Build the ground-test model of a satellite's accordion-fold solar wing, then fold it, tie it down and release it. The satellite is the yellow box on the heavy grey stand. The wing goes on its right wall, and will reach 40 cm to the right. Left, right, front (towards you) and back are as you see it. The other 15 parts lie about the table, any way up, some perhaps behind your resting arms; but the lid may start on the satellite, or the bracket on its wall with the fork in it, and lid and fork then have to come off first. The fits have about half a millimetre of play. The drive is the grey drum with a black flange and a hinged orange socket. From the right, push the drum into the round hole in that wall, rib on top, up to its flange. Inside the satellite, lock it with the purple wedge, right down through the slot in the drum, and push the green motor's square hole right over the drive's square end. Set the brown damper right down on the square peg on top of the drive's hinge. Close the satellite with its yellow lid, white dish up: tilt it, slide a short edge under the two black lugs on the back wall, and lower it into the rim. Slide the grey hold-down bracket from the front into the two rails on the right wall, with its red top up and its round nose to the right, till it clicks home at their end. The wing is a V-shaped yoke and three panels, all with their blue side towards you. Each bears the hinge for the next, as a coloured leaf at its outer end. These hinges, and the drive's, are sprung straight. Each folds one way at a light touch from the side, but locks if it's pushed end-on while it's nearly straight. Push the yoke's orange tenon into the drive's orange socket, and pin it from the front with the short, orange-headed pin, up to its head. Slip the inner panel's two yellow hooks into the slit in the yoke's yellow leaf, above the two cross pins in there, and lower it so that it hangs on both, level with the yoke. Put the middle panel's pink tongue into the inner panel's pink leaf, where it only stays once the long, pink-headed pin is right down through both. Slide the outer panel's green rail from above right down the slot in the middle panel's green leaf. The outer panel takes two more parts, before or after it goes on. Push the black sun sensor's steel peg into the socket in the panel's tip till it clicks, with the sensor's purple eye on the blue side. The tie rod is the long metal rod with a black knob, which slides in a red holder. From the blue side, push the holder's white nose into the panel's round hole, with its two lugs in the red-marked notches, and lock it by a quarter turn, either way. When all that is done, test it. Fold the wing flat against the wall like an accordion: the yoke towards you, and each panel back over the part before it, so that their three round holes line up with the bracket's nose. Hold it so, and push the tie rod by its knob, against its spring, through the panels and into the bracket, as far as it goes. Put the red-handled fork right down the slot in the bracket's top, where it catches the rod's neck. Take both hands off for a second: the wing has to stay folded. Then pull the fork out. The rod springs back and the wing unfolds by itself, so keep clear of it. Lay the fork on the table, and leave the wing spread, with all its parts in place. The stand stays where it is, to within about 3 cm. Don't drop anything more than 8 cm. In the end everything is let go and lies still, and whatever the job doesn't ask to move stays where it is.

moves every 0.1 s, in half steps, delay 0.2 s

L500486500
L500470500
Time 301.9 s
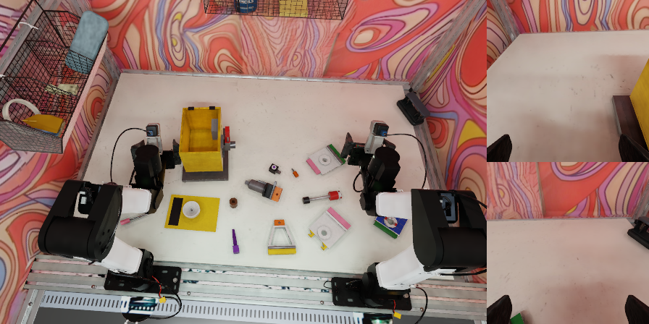C562 R593685372512525596599500488091 L435694374488536592599510509091

R500486500 L500442503
R500472500 L500418507
R494458502498498501500 L501404512
R488442504498496501500 L503408508
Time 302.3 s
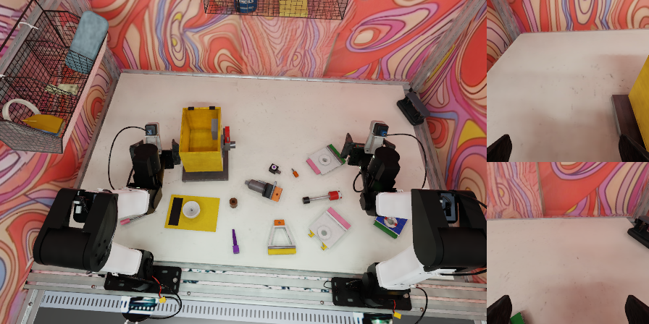C562 R593685372512526596599500488091 L435691373488537592599510509091

R486444508497496502500 L501428502
R482458503491496502500 L502430499493500500500
R477476499484494502500 L502428496491500502500
R472484496481494504500 L502418496493500500500
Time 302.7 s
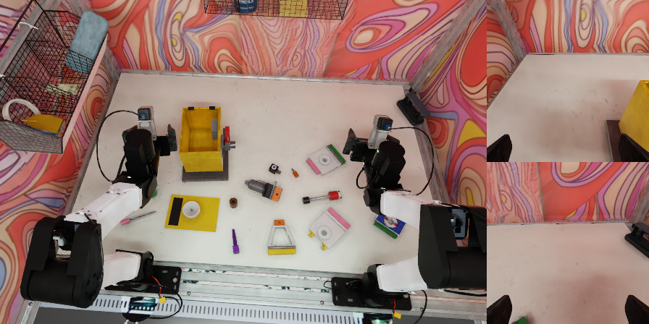C562 R593678372512526596599500488091 L435675375488533594599509510091

R467482489476492505500 L516414491490504497500
R463482483472490506500 L528418484486508495500
R468486484476492505500 L529446481485508496500
R467490475474492505500 L544466472478510494500
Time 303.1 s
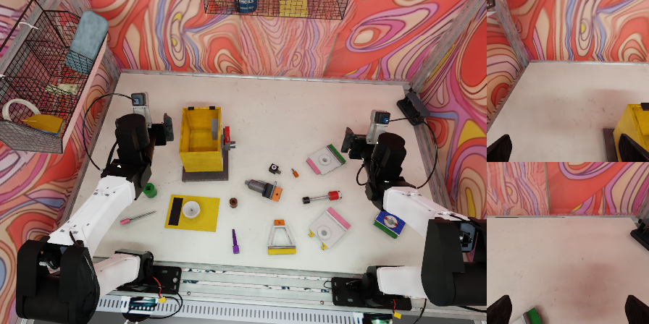C562 R589676371509536593600499491091 L436662376488535593599509509091

R464494464469492505500 L560482463470514493500
R470492470476494505500 L553486468474512492500
R470482463476494505500 L553482461474512492500
R471484454474494505500 L553488451470512493500
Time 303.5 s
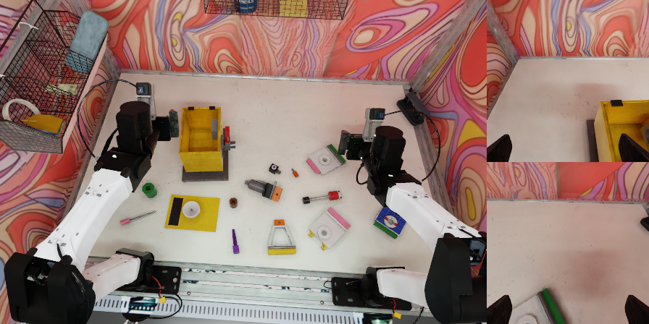C562 R584675368505548588600499495091 L443655373495544590600507502091

R475484459478494504500 L548488454472512493500
R474476452478494504500 L550482446471512494500
R474478442474494505500 L545488437466510495500
R475480446475494503500 L542490442470510497500
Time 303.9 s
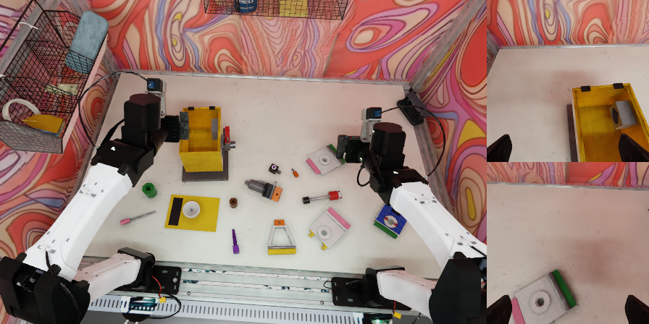C562 R581673363502557582600500498091 L452652367503554584600503494091

R477476438475494503500 L535490432469510498500
R479480428472494503500 L530494423466508501500
R482482431475494503500 L527492428468508501500
R483478423474494502500 L521488420468508501500
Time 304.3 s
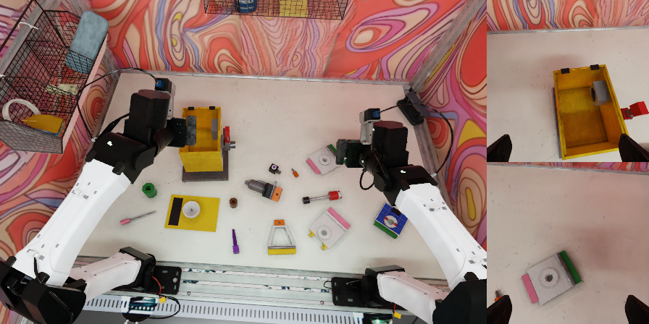C562 R578671355499566575600500502091 L459649359510565576599500488091

R483478416473494500500 L513490413468506504500
R485480419476494501500 L510490416468506504500
R489478414476496501500 L505486412469506505500
R494480408473496500500 L494488408469506508500
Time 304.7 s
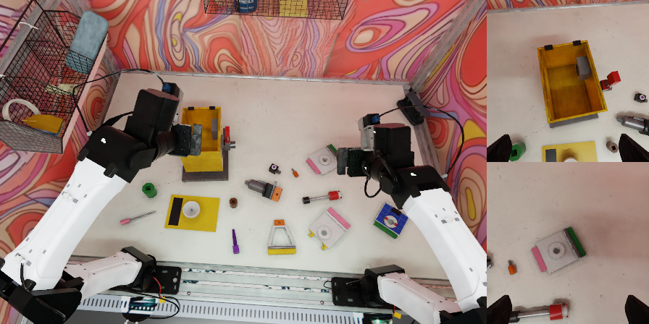C562 R575668345496575566600500505091 L464646348514574566598497482091

R495480412473496500500 L494490408469506508500
R498480412476496501500 L483504403468506511500
R499484414477498499500 L476518401468504514500
R499488424480498500500 L475524412472504513500
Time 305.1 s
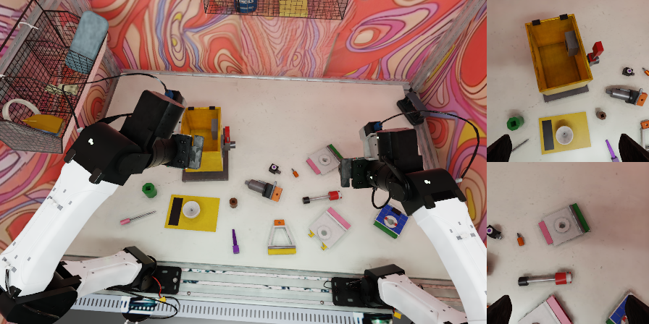C562 R574665334495582558600500508091 L466642336515582556598497478091

R500488433482498499500 L475536436482502509500
R502488442484498499500 L479544461489498506500
R502488449487498499500 L484554475492498503500
R501486454490500500500 L494546489
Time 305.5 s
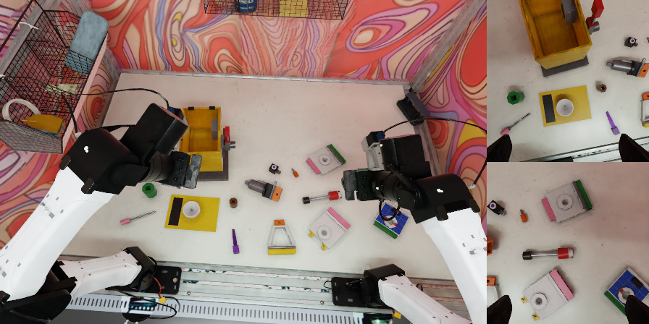C562 R574663324495586550600500510091 L464646325512588545597499476091

R502486462491500502500 L502534499
R501486467494500502500 L504524502
R501488472 L504518502
R499488478497500502500 L502508503
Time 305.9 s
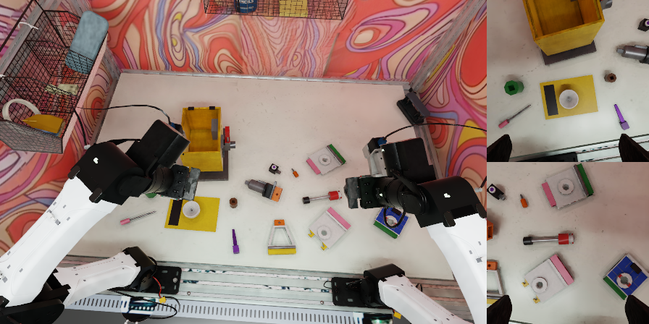C562 R574663319495589545599500510091 L462655322510590542597501476091

R498488484 L502506503
R497488490 L501508502
R498490491 L499514498
R497490492 L499516498
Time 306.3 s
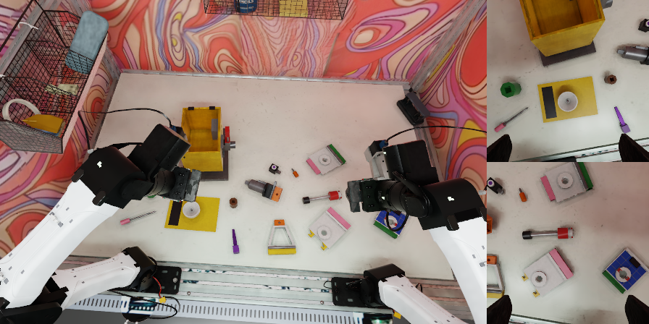C562 R575663317495590544599500510091 L462657322511590543597500476091

R498488494 L500510500
R498488494
R498488494
R498488494
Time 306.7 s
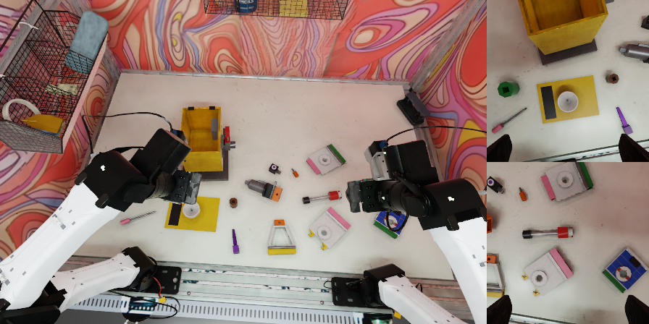C562 R575663317495590544599500511091 L462660322511590542597500476091

R498488494
R498492494
R499496496
R499498496
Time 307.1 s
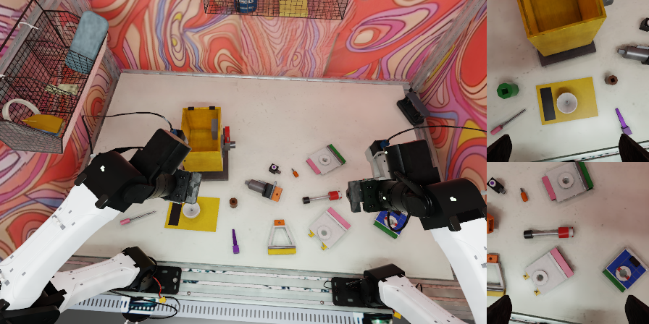C562 R574662316495590544599500510091 L462660322511590543597499476091

hold
hold
hold
hold
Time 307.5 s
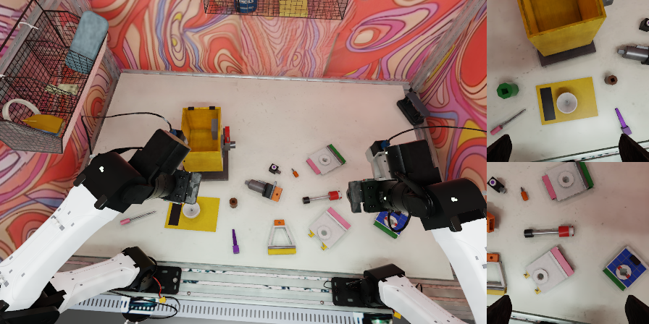C562 R574662316495590543599501510091 L462660322511589543597499476091

L515502524508496501460
L530504550520494503460
L545506574528490504466
L551504586534486502487
L551500589537484500493
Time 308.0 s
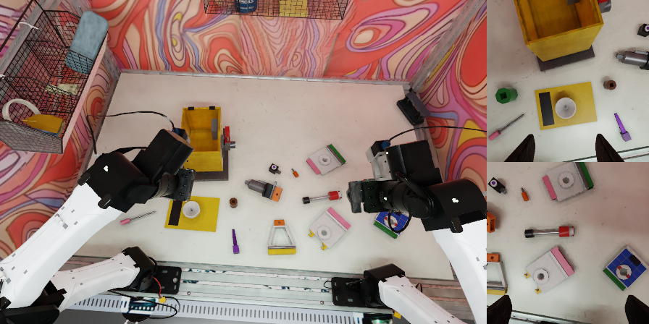C562 R574661316495590544599501510091 L465660325511588547597500476049

L552494591542480496500
L556490590545478494500
L551490579542480494500
L554490577546478491500
